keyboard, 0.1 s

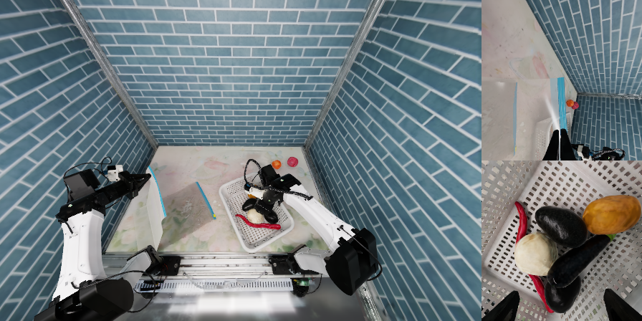R 105 665 289, -20 97 14, 48 -3 88, 81. L -388 516 341, 44 40 80, 37 -90 24, 3. Camera 801, 0 77 64, 100 -1 0

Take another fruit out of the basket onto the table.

R> a2 f4 s4 q1 L> x3
